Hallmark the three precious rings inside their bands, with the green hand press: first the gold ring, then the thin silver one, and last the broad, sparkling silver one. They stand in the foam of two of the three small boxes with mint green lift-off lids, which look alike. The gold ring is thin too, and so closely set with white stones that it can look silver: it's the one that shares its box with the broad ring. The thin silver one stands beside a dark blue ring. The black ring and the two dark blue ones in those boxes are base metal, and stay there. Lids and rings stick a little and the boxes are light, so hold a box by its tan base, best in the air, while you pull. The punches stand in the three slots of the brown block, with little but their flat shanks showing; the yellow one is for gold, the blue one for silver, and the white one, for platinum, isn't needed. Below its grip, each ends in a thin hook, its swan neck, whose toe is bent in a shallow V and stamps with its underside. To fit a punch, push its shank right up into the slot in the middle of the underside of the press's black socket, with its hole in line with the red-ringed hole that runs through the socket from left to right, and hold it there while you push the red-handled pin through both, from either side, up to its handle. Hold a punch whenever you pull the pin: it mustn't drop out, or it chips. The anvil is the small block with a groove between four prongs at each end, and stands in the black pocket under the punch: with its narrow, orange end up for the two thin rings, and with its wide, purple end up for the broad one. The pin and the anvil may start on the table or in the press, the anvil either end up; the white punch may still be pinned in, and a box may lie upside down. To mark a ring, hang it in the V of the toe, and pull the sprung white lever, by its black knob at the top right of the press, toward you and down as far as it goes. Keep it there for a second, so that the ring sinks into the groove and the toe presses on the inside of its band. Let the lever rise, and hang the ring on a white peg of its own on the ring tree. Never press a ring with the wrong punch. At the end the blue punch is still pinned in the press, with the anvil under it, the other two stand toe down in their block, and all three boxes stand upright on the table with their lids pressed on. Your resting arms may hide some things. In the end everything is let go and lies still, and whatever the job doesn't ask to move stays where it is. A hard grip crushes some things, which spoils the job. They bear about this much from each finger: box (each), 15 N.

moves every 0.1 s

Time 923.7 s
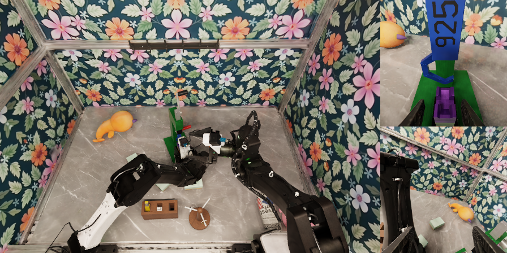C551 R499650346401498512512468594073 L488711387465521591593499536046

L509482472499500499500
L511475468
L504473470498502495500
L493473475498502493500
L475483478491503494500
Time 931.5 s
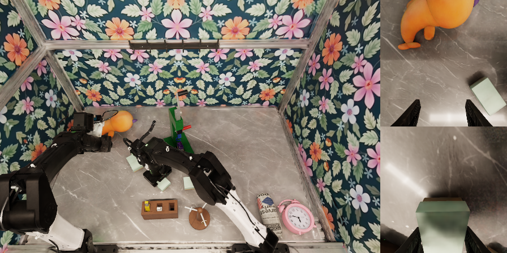C551 R466719347500600501570499571052 L409692378505586551600494499063

R487456500499497519500 L555472487520518474513
R480440499499495534500 L569456482527522468500
R491426494499495545500 L575448480530525466500
R496407498503496553500 L575447478529526465500
R499399499508496557500 L572450474527528466500
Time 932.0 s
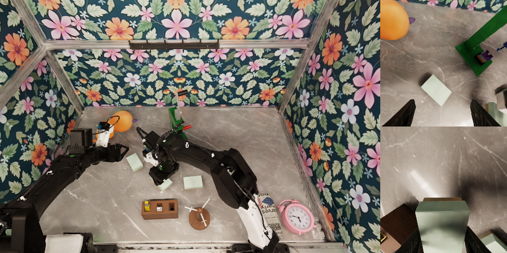C551 R470703343468595496565525572052 L431683367547561564588464470070

R499400496511494559500 L570451470525530467500
R502407488514492557500 L567448464524532469500
R505410483515490556500 L565445460524533470500
R510409479518489555500 L560443456524534472500
R514406476521488555500 L556443452523535473500
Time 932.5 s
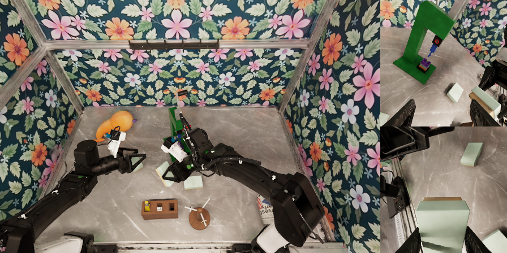C551 R480678336421561504541548578052 L455672353584524549554448433070

R521410474523489551500 L552443448522536476500
R526414471524489547500 L548443444522536477500
R523429474521490537500 L544451444519535481500
R520443478518492529500 L540460445517534483500
R511458485514493519500 L532469455513528487500
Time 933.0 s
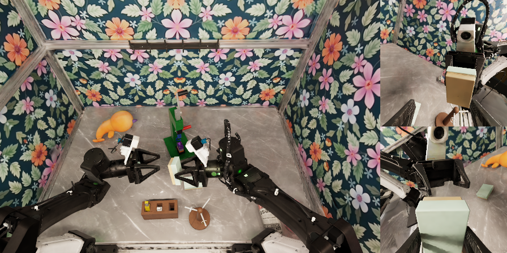C551 R491660328403521507517545588052 L474659336599495509506455411070

R505470489510494513500 L524477463510522490500
R502476493508495509500 L511481477508513493500
R502480494507497507500 L503483487507507495500
R503483495506498506500 L499487494506503497500
R503485495505498505500 L499490497504502498500
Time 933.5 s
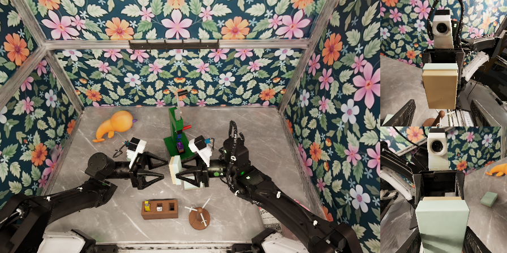C551 R491656327401515505511542590052 L479656329599489494490459409070

R502487496505498504500 L499492498504501498500
R501489497504499503500 L499492499503501498500
R501494498 L499493499503500499500
R501498500 L500495500
L500497501
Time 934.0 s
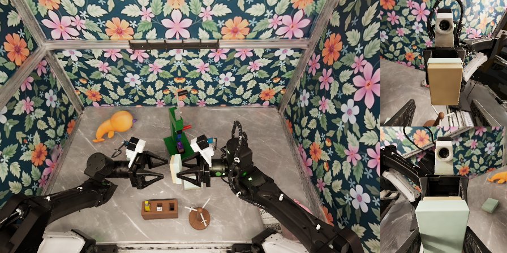C551 R492653326401511504508539592052 L479654329599488492488462408070

R500502501
R500503501
R500503501
R500503501
R500502501
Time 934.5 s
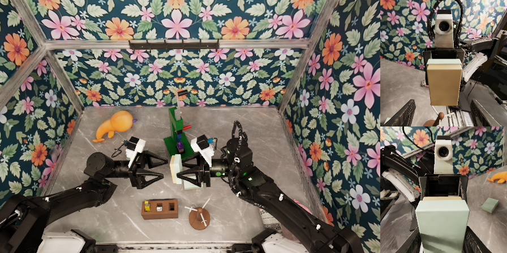C551 R492653326401511504508539592052 L479654329599488493489462408070

hold
hold
hold
L507498499
L514496498499498499500
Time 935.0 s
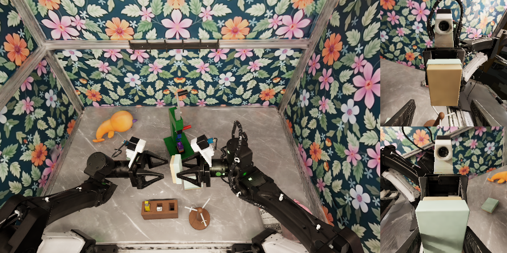C551 R492653326401511504508539592052 L480654328599488492488462408070

L519496498
L520497501
L513499505499497500500
L508501507499497500500
L504504507498497500500
